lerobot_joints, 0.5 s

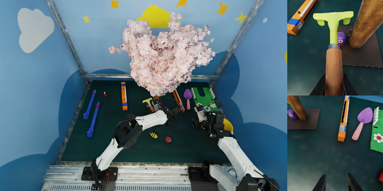R joints 1 56 31 -17 -17 -15, 294 -272 123, 72 25 -65, 33 -94 0, 33. L joints -56 132 108 -57 -50 -77, 367 -17 85, 70 34 -62, 42 -91 -2, 22. Camera -126 62 870, 64 0 -77, 1 -100 1
{"right_j1.pos": 1.1, "right_j2.pos": 55.9, "right_j3.pos": 30.6, "right_j4.pos": -17.4, "right_j5.pos": -16.8, "right_j6.pos": -14.5, "right_grip.pos": 36, "left_j1.pos": -56.0, "left_j2.pos": 131.7, "left_j3.pos": 107.7, "left_j4.pos": -57.0, "left_j5.pos": -50.2, "left_j6.pos": -76.7, "left_grip.pos": 24}

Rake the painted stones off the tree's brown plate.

{"right_j1.pos": 1.1, "right_j2.pos": 55.9, "right_j3.pos": 30.6, "right_j4.pos": -17.4, "right_j5.pos": -16.8, "right_j6.pos": -14.5, "right_grip.pos": 37, "left_j1.pos": -55.4, "left_j2.pos": 131.2, "left_j3.pos": 107.4, "left_j4.pos": -55.5, "left_j5.pos": -52.2, "left_j6.pos": -76.0, "left_grip.pos": 0}
